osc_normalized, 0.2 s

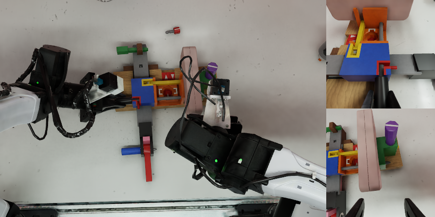R 207 -126 135, 65 -2 -76, -6 -100 -4, 53. L 277 64 53, 5 -86 -50, -100 -6 0, 16. Camera 0 0 854, 31 -5 -95, -3 -100 4

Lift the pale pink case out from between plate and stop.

[0.009, 0.004, 0.015, 0.016, 0.004, 0.000, -0.15, 0.000, 0.000, 0.000, 0.000, 0.000, 0.000, 1.00]
